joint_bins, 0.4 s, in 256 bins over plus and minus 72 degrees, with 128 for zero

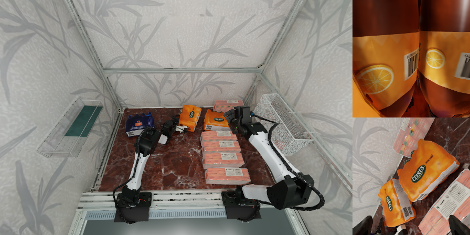R joints 10 76 72 -38 12 67, 382 -274 267, 75 -7 -65, -60 -48 -64, 92. L joints -26 138 73 53 2 92, 551 41 58, 87 -45 -21, -19 10 -98, 92. Camera -116 57 901, 64 0 -77, -1 -100 -1

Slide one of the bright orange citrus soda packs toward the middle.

128 128 128 128 128 128 255 128 128 128 128 128 128 144
